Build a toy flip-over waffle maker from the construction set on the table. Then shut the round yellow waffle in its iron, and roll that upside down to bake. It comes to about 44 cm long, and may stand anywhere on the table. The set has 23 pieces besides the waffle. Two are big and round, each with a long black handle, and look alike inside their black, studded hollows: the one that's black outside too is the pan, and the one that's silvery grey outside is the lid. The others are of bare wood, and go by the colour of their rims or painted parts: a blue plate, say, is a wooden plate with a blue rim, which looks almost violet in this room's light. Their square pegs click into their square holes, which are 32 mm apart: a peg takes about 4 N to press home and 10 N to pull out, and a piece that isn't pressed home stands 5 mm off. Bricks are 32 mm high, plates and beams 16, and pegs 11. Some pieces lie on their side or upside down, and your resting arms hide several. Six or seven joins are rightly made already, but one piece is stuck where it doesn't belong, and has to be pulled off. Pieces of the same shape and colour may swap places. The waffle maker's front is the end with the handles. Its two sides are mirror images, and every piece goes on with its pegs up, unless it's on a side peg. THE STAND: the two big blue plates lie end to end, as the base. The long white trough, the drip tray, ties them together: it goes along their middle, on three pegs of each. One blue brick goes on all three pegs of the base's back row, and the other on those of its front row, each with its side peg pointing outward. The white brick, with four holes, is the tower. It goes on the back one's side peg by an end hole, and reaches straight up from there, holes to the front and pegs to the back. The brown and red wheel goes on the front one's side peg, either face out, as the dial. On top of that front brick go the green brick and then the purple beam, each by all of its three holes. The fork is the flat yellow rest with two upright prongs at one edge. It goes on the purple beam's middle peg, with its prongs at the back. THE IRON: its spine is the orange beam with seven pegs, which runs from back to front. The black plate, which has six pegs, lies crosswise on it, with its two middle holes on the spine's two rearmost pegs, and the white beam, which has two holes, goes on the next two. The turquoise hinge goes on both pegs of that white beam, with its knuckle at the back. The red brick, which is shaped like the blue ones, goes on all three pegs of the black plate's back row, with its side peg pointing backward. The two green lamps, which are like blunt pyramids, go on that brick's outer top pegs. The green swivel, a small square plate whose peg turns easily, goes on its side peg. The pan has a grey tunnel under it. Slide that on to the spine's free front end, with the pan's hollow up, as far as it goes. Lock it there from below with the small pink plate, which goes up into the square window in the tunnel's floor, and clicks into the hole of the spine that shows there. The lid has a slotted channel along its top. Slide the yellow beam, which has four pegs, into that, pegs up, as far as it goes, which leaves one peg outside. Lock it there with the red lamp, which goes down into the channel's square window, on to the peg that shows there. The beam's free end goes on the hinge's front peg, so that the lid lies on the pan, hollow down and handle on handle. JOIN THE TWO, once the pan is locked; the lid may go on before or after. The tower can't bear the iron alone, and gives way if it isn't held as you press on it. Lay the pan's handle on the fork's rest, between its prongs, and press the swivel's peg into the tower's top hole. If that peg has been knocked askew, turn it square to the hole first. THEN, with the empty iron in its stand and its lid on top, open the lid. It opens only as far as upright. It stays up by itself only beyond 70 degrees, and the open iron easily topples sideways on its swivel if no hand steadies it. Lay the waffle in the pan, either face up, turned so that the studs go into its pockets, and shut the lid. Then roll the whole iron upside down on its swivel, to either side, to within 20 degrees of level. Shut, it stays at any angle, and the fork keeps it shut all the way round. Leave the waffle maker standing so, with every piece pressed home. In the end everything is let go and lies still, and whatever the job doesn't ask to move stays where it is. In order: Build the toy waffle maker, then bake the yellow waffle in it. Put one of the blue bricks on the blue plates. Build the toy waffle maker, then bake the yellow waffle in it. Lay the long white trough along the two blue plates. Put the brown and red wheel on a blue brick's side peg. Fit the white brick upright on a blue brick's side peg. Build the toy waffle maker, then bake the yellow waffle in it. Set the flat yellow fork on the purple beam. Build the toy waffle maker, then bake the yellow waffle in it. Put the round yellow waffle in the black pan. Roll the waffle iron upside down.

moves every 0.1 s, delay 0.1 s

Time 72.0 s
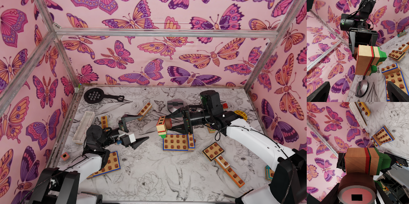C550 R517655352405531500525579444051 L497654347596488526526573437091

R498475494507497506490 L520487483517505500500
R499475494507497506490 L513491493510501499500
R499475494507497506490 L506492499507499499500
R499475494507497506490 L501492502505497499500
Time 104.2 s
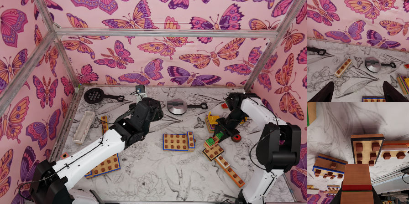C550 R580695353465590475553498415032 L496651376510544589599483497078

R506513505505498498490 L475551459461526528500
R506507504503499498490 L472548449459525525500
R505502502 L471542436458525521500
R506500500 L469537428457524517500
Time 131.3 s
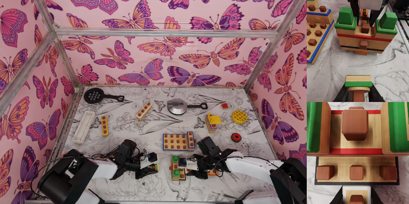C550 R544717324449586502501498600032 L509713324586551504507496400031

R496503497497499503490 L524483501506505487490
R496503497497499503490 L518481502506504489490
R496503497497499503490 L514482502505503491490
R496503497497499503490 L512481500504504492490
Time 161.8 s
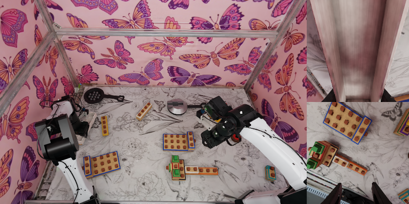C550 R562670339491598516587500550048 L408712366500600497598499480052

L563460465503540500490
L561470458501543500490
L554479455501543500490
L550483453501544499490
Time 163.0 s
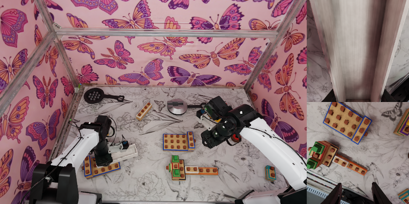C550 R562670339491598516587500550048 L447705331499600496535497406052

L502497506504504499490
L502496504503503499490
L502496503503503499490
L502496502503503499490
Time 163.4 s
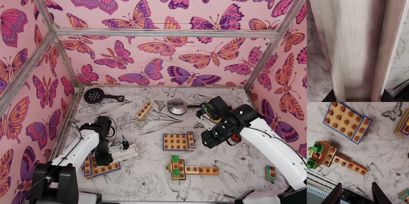C550 R562670339491598516587500550048 L447706332499600498533499406052

L502496502502503499490
L502496501502503499490
L502495501502503499490
L502495501502503499490
L502495501502503499490
L502495501502503499490
L502495501502503499490
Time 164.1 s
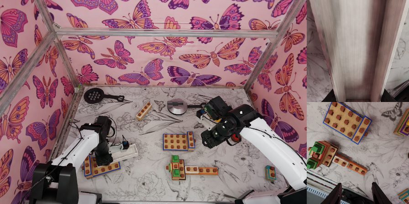C550 R562670339491598516587500550048 L447706332499600499533499406052

L502495501502502499490
L502496501
L502497501
L502497501
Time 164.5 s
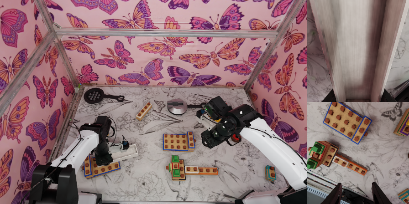C550 R562670339491598516587500550048 L447705333499600500531500405052

L502498500
L501498501
L501497501
L501497501
L501498501
L501497501
L501498501
L501498501
R491506508503498503500 L501498501
R481511516505496506500 L501497501
R466520526509493510500 L501497501
R454526532512489512500 L501498501
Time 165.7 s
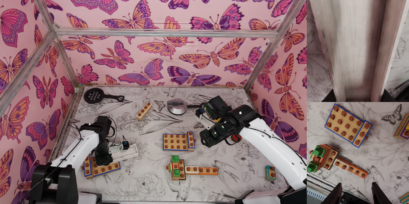C550 R559671341488597519587501550048 L447705333499600500531500405052

R445529535514487514500 L501497501
R442527537516486516500 L501497501
R442523535517486517500 L501498501
R442519533518486518500 L501497501
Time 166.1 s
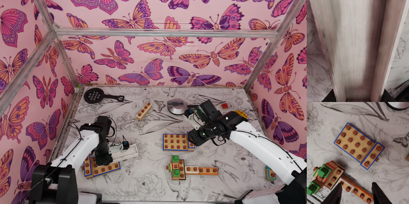C550 R547680349474593528581505559048 L447705333499600500531500405052

R442516528519485519500 L501497501
R443514524519485519500 L501498501
R445510518520484519500 L501498501
R446506515520484519500 L501498501
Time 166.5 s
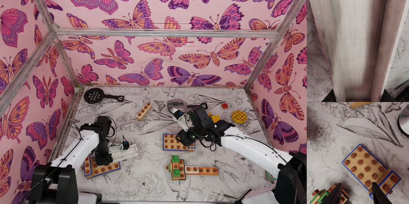C550 R533687356457583536572507569048 L447705333499600500531500405052

R449503509521484519500 L501498501
R452501506521484519500 L501498501
R459498501519486517500 L501498500
R464494500518487516500 L501498501
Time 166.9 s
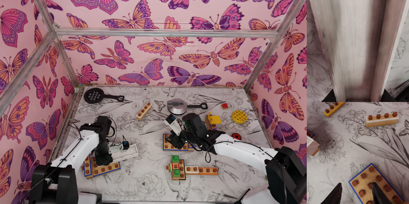C550 R521690357440569541561506579048 L447705333499600500531500405052

R472492499515490513500 L501498500
R478493498513491511500
R485496498509494507500
R489499499506495504500
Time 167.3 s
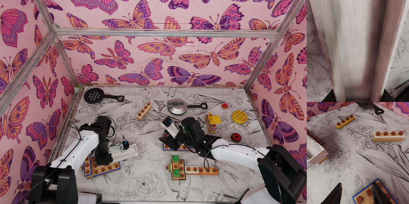C550 R514689357430556543554502584048 L447705333499600501531501405052

R492502499504497502500
R494504498502497501500
R495505497502497501500
R495506497501497501500
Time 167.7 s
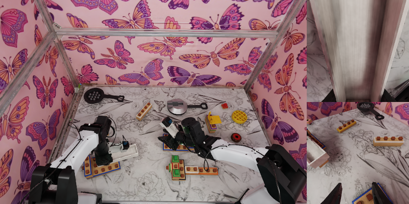C550 R513688357428553544553501585048 L447705333500600500531500405052

R495506497
R496506497
R496507498
R496507498
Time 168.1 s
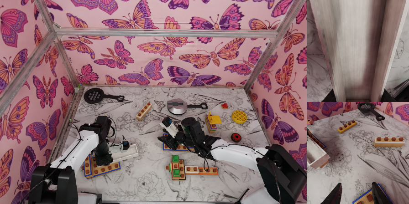C550 R512687357427553544552501585048 L447705332500600500531500405052

R497507498
R497506498
R497506498
R497506498
R497506498
R497506498
R497506498
R498505498
R498502498
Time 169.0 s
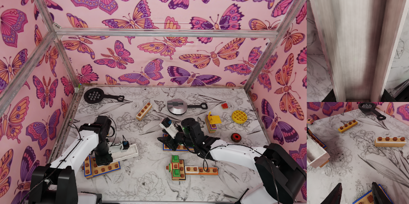C550 R512689357427553543551501586048 L447705333500600500531500405052

R498500498
R499501498
R499501498
R499501499
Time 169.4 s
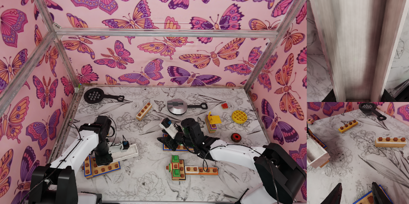C550 R512689357426552543551501586048 L447705333500600500531500405052

R499501499
hold
L500504501
L500511501
L499515502
L499514500
L499513497
L500511496
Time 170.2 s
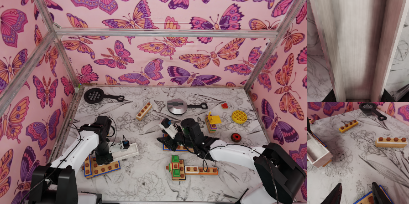C550 R511689357426552543550500586048 L447706334500600503531503405052

L500511496497501500490
L500511495496501500490
L499511494496500500490
L500510494497501500490
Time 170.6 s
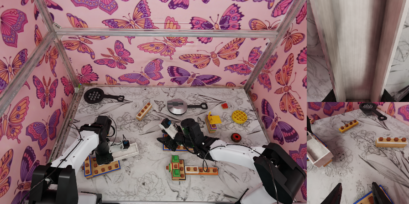C550 R511689357426552543550500586048 L447706334500600503531503405052

L500510495497501500490
L500510495497501500490
L500510494497501500490
L500510494497501500490
L499510494497501500490
L500510494497501500490
L500510494497501500490
L500510494497500500490
L499510494497500500490
L500510494497500500490
L500510494497500500490
L499510494497500500490
L499509494497500500490
L500510494497500500490
L500510494497500500490
L500510494497500500490
L499510494496500500490
L500509494497500500490
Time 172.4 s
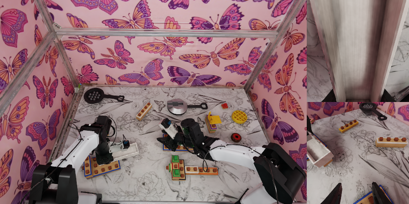C550 R512689357426552543550500586048 L447706335500600503531503405052

L499508494497500500490
L500507495
L500506496
L499506497
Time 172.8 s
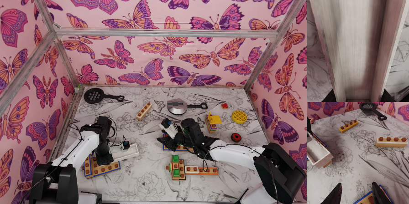C550 R512689357426552543550500586048 L447707334500600502531502405052

L499506497
L500506497
L499505497
L499505496
L499505496
L499505496
L499505496
L499505497
L499504497
L499503498
L499503498
L500503498
L499503498
L499503498
L499503498
L499503498
L499503498
L500502499
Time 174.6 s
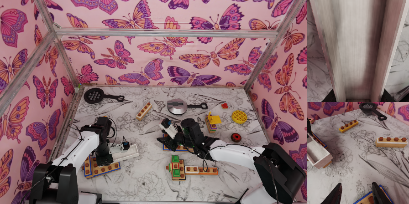C550 R511689357426552543550500586048 L447708333500600501531501405052

hold
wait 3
L500501500
L500502500
L499504500
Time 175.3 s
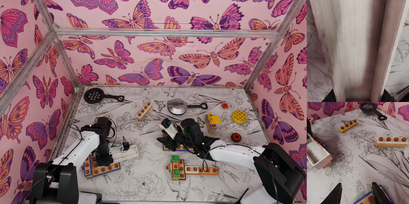C550 R511689357426552543550500586048 L447708333500600500531500405052

L499504500
L499504500
L499504500
L499504500
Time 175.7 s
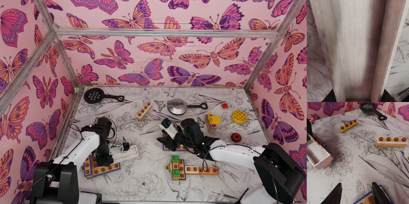C550 R511689357426552543550500586048 L447709333500600500531500405052

L499504500
L499505500
L499506500
L499506500
L499506499
L499506499
L499506499
L499506499
L499506499
L499506499
L499506499
L499502499
L499498500
L498498500
L497498500
L496498500
L495498500
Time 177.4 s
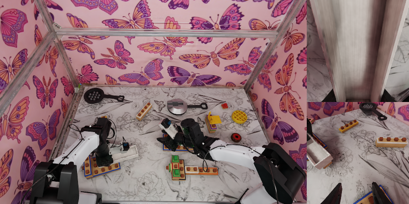C550 R511689357426552543550500586048 L447709333500600500531500405052

L495498500
L495498499
L497498499
L498498499
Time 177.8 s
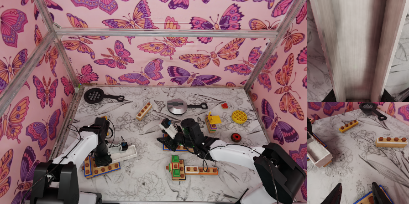C550 R511689357426552543550500586048 L445709333500600500531500405052

L499498499
L499498499
L501502499
L504507500
L504506500
L503506500
L502506499
L502506499
L502506499
L502506499
L502506499
L502506499
L505502499
L507498499499500500490
L507498500
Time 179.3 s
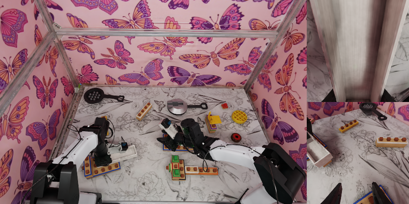C550 R511689357426552543550500586048 L446709333500600501530500405052

L505498500
L504498500
L504498500
L504498500
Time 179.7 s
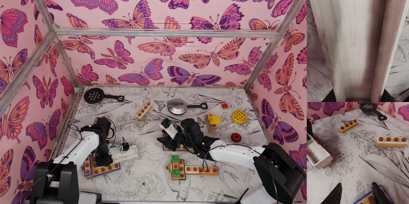C550 R511689357426552543550500586048 L447709333500600500530500405052

L504498500
L504498500
L505498500
L505498500
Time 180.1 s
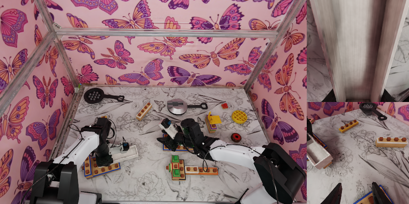C550 R511689357426552543550500586048 L447709333500600500530500405052

L506498500
L506498500
L505498500
L505498500
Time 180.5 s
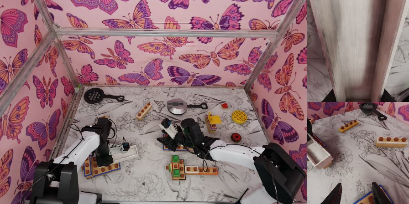C550 R511689357426552543550500586048 L447709333500600500531500405052

L505498500
L504502500
L504506500
L503506500
L503506500
L503506500
L503506500
L503506500
L503506500
L503506500
L503506500
L503503500
L502499500
L501496500
L501493500
L501493499
L500493500
L500494502
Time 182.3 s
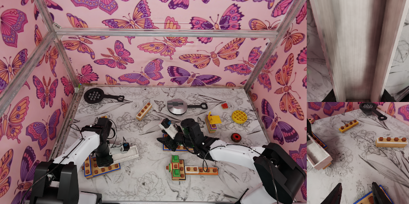C550 R511689357426552543550500586048 L447709332500600499531499405052

L500494503
L500494504
L500494504
L500494504
L500494504
L499494504
L499494504
L499495504
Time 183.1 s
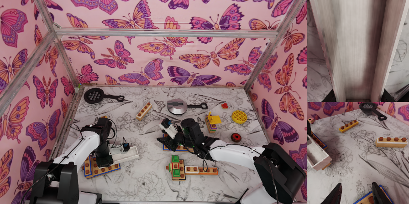C550 R511689357426552543550500586048 L447709332501600498531498405052

L500496503
L500496503
L500496503
L500496503
L500496503
L499496503
L499496503
L499496503
L500497502
L500497502
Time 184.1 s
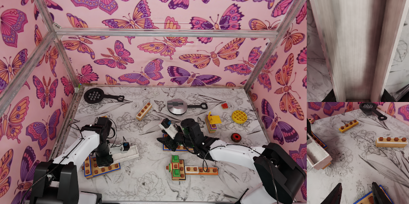C550 R511689357426552543550500586048 L447708333501600499530499405052

L500497502
L499497502
L499497502
L500497502
L499498502
L498500502
L497501502
L498501502
L498501502
L498501502
L498501502
L498501502
L498501502
L498501502
L499501501
L499501501
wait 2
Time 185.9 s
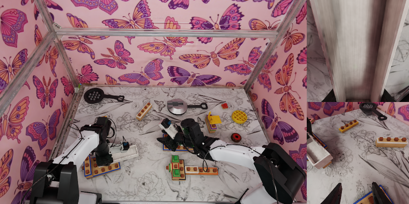C550 R511689357426552543550500586048 L447708333501600500530500405052

hold
hold
hold
hold
L500501498
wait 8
L500501500
L500502500
L499503500
